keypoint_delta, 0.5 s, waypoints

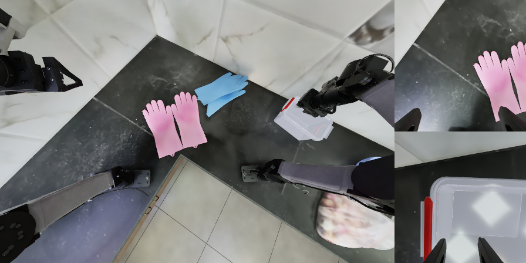R 484 444 245, 22 94 27, 76 1 -65, 39. L -360 248 203, -2 88 47, 100 -2 7, 92. Camera 566, 2 96 28, 100 -2 0

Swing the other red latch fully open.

R498494505518493510507494512 L500500500
